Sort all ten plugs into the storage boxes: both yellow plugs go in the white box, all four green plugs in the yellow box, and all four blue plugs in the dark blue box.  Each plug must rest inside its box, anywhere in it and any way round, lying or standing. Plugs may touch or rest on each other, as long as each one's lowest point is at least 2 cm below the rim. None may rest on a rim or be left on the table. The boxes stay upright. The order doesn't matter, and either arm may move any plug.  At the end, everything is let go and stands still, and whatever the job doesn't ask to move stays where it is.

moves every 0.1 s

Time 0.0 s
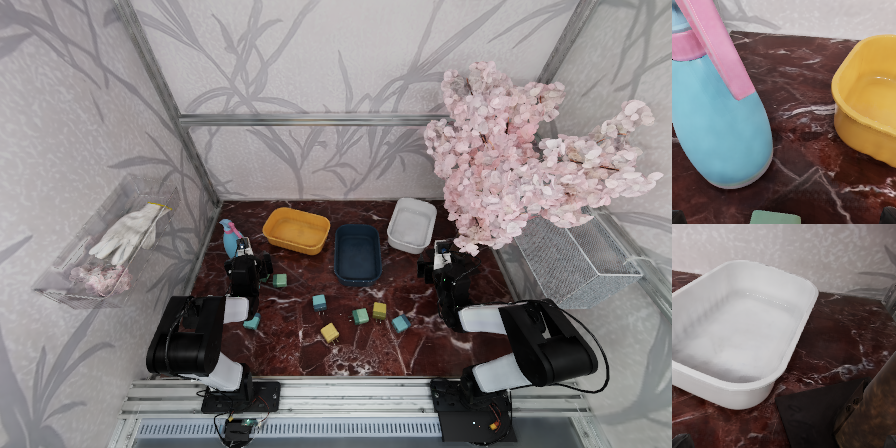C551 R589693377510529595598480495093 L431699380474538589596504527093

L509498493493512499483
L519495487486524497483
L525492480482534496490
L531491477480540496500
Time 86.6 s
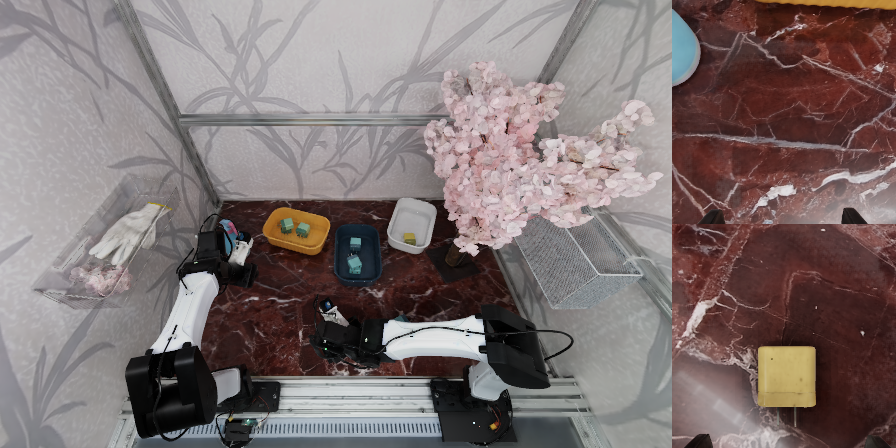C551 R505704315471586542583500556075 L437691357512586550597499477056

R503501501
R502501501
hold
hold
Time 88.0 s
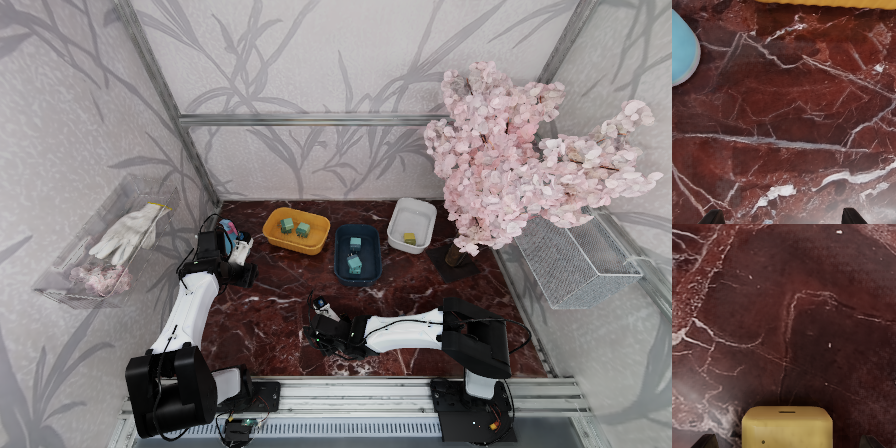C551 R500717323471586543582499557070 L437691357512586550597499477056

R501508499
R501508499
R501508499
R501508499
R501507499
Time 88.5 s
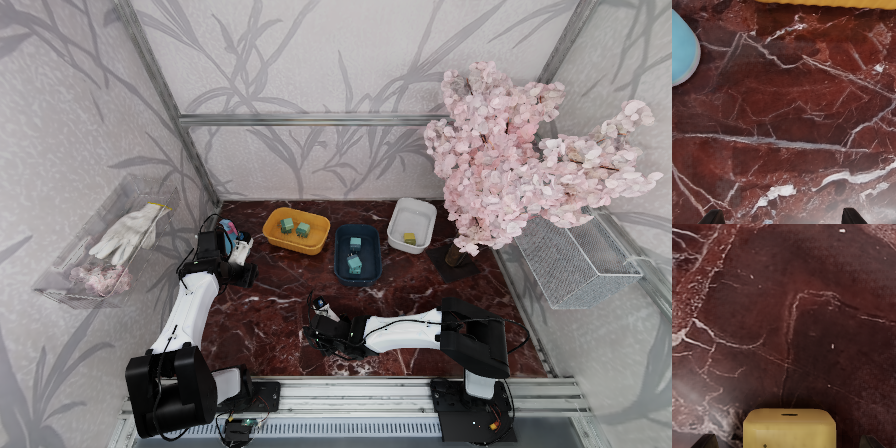C551 R500718323471586542582500557070 L437691357512586550597499477056

R502506499
R502504499
R502502499
hold
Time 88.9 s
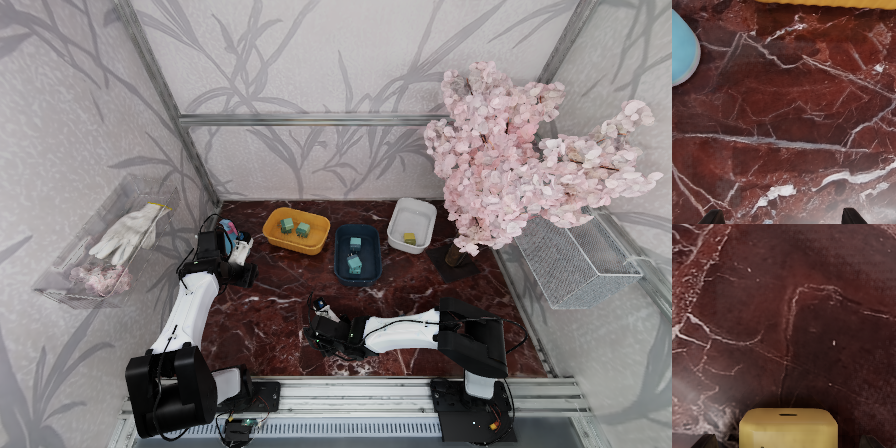C551 R500719322472586542582499557070 L437691357512586550597499477056

hold
hold
R501500500500500500460
R501500500500500500460
R500500500500500500478
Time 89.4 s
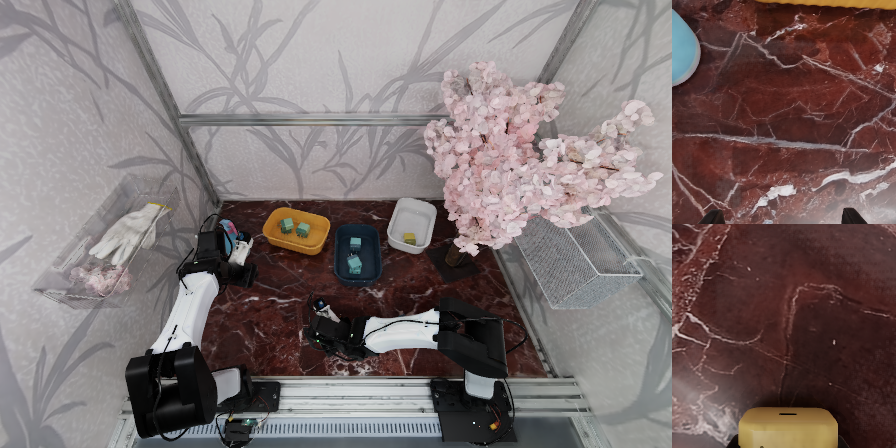C551 R500719322471586542582499557041 L437691357512586550597499477056

R500500500500500500488
R500500500500500500488
R501500500500500500488
R505478503502501499490
R509455507503501499490
R522437521508503501490
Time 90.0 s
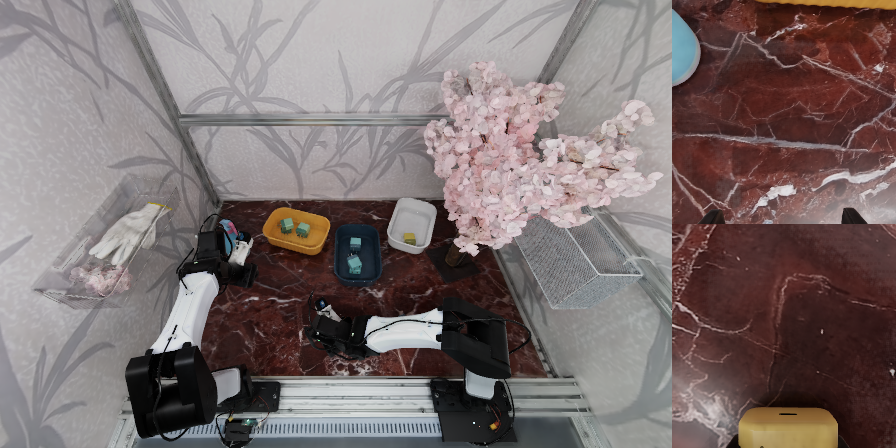C551 R503716322474587542582497557041 L437691357512586550597499477056

R527420536513505506490
R533422553518506512490
R539434561520506513490
R545453565522506511490
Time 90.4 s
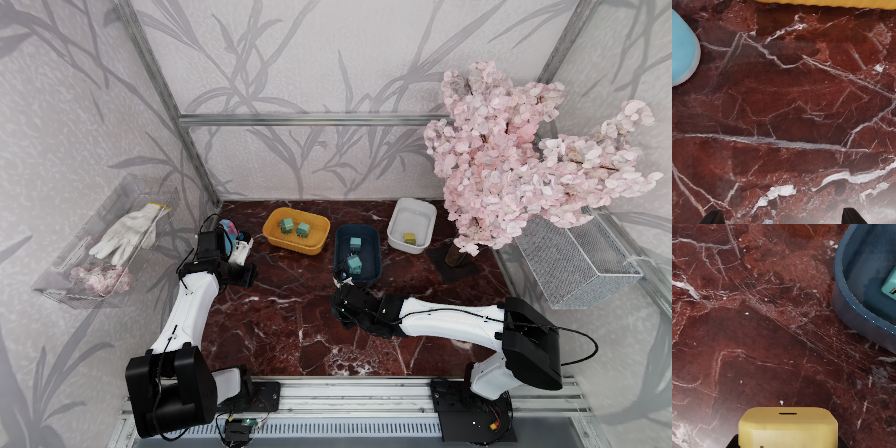C551 R515696338469578555587500549041 L437691357512586550597499477056

R542458568524506512490
R540459570527506514490
R539457571528506515490
R539458571529506515490
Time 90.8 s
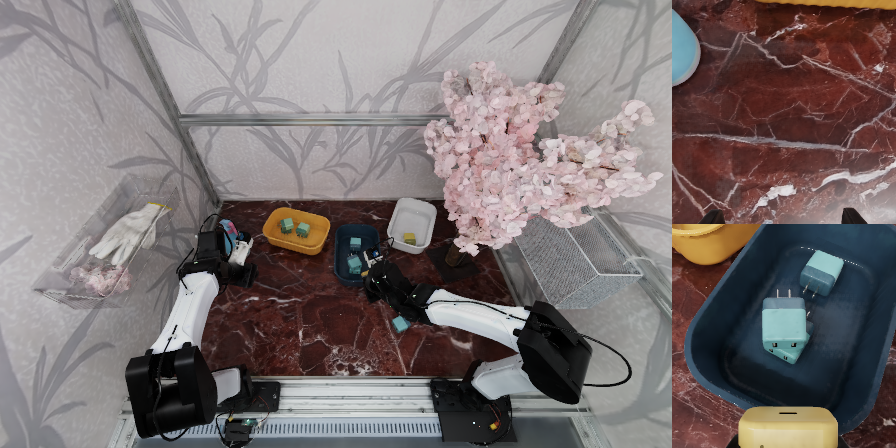C551 R534693359473564572593497538041 L437691357512586550597499477056

R538459570529505514490
R538455570530505513490
R539452572531505512490
R538458569529504510490
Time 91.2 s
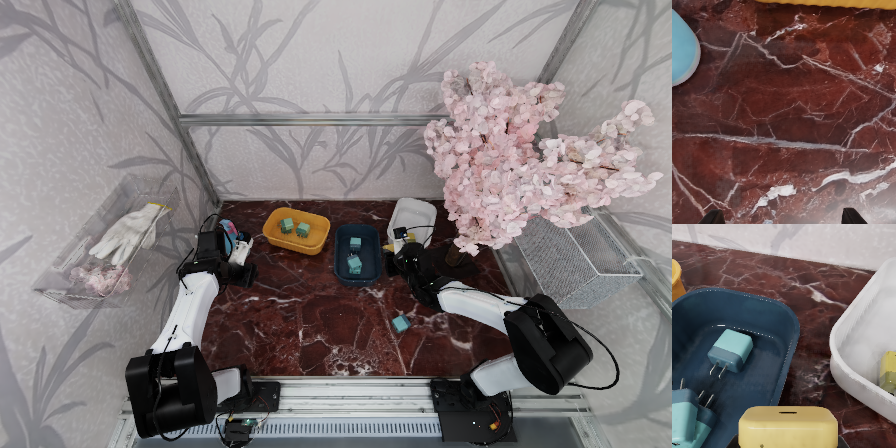C551 R552688381478545587597498525041 L437691357512586550597499477056

R538462565528504508490
R533471555523503507490
R527474549520502506490
R522485543511501504490
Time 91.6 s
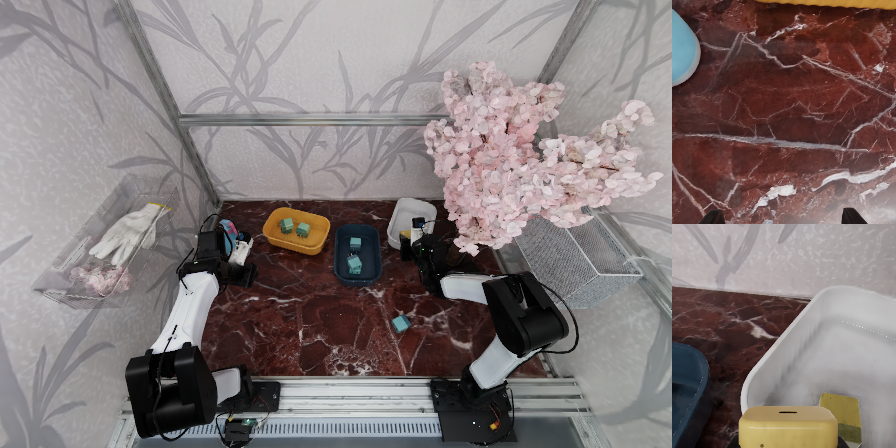C551 R567691396485535592599499516041 L437691357512586550597499477056

R521496539503501502490
R520518528487501500490
R520538517474502498490
R512542510472500497490
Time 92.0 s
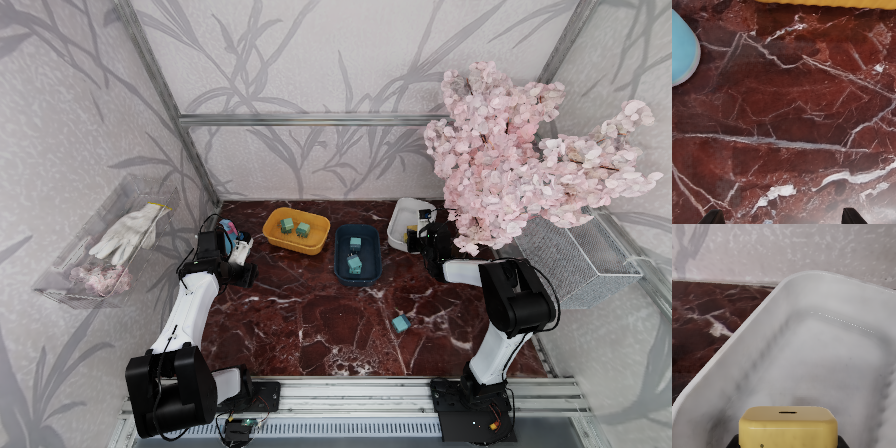C551 R576698405490547588599500511041 L437691357512586550597499477056

R505540506475500498490
R499523506488499499490
R496504511500499501490
R496492511505499501490
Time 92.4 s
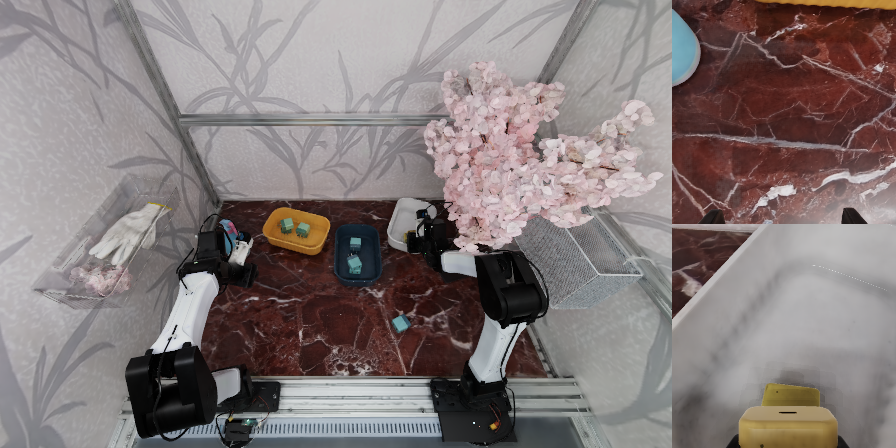C551 R577706406492559580599499511041 L437691357512586550597499477056

R496493510505499501490
R496493508504499501490
R496492507504499501490
R496493507504499501490
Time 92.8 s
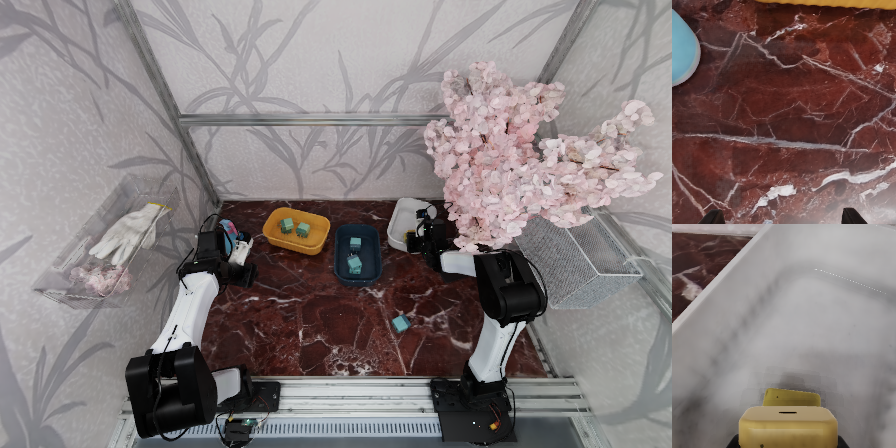C551 R577706407492558581599499511041 L437691357512586550597499477056

R496493507504499501490
R496493506503499501490
R497493505
R497493505
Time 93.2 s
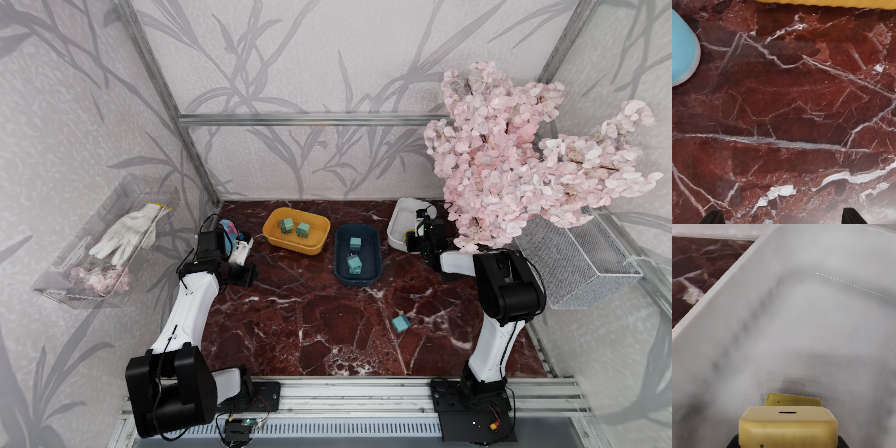C551 R577706408491557581599500511041 L437691357512586550597499477056

R498493504
R499495503
R500497501
hold
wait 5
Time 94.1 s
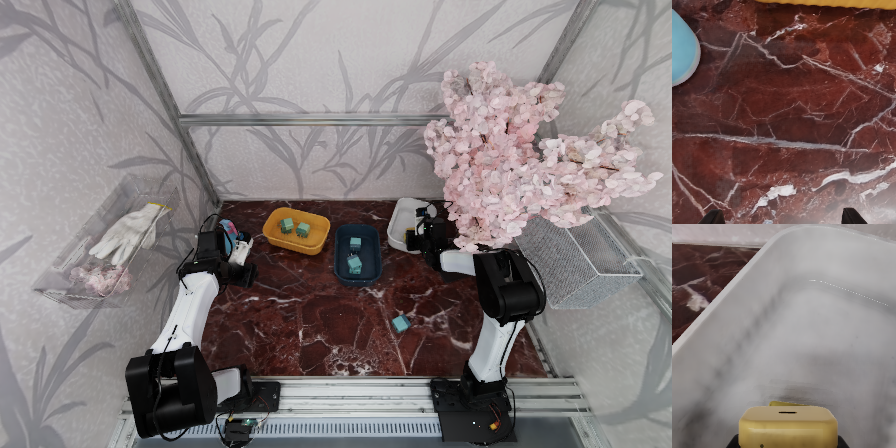C551 R577705409490556582599500512041 L437691357512586550597499477056

R500499500501500500514
R500498500501500500511
R500499500501500500508
hold
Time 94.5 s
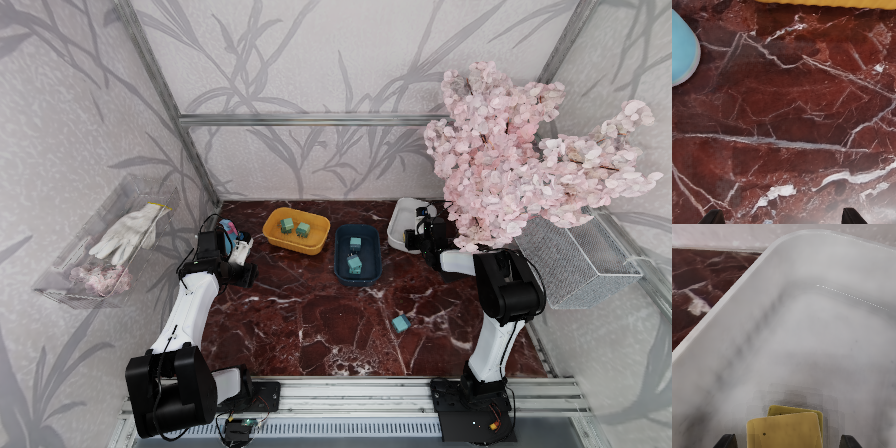C551 R576704409490555583599500512051 L437691357512586550597499477056

hold
R500502498
R498490491497500500500
R496479484496501499500
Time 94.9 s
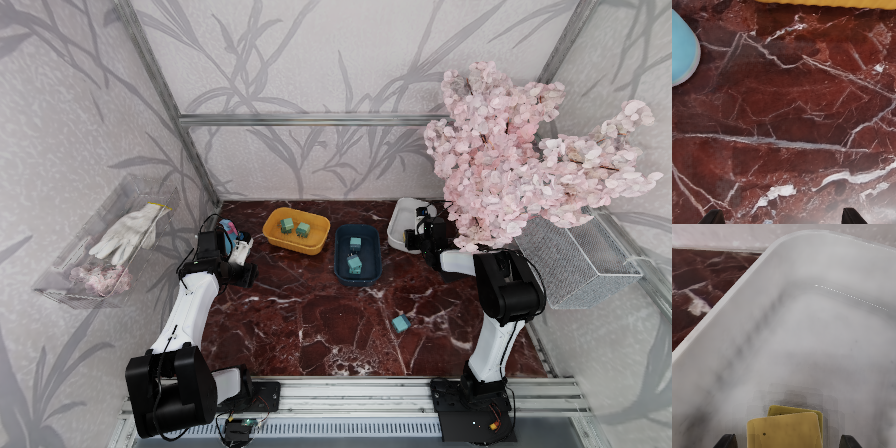C551 R576704409490556582599500512051 L437691357512586550597499477056

R493472472497502499500
R488468464499503500500
R485480456500504501518
R486495453499505501518
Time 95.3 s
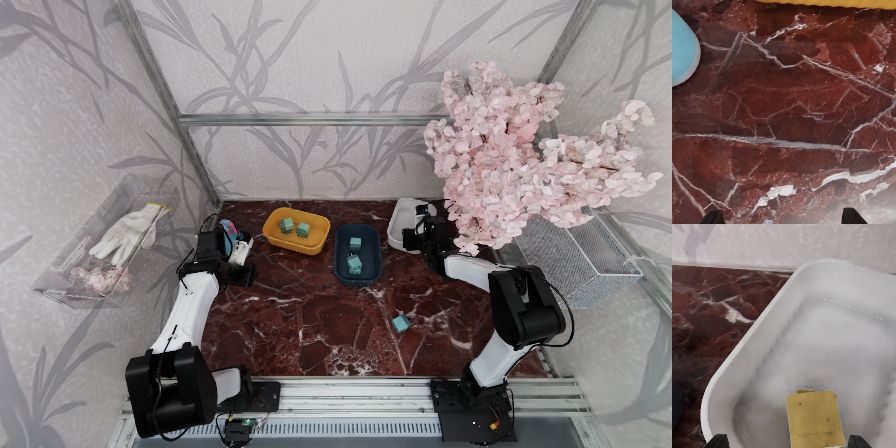C551 R571692399489553584599500513064 L437691357512586550597499477056

R488507451498505500510
R489508453498506500500
R489507447499507500500
R488507441500508500500
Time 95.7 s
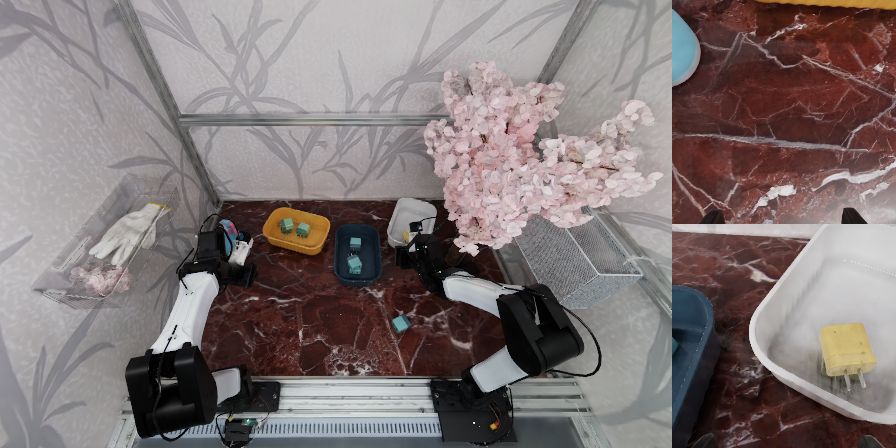C551 R564695383489555583599500513069 L437691357512586550597499477056

R485514433494495498500
R483521430487482496500
R481518434481462495500
R476516435477445493500
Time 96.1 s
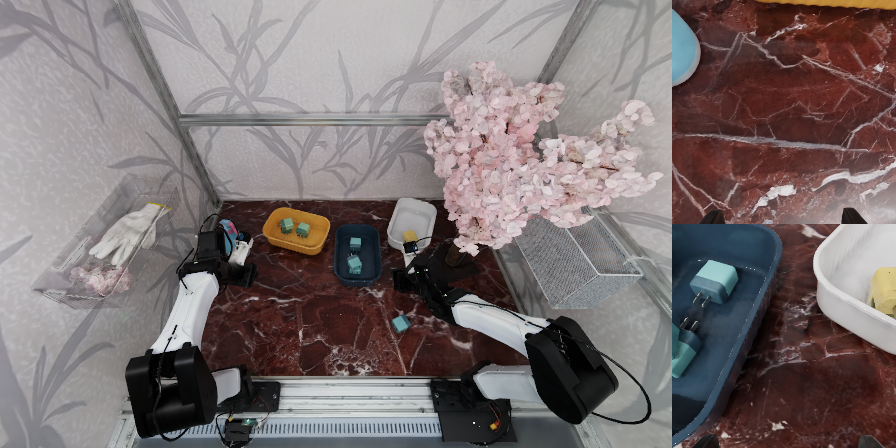C551 R558696366479560577596500527069 L437691357512586550597499477056

R482519438474438490500
R489521439474438487500
R494516442477440485500
R499516441478441483500
